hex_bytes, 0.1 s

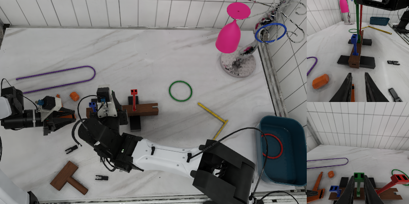R -89 674 334, -7 21 97, 100 -4 8, 20. L -226 779 306, 91 34 23, 25 -2 -97, 27. Camera 849, 6 90 42, 100 -6 0

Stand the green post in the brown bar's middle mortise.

7EA8037FE801819817E1D800800800800800800B4B
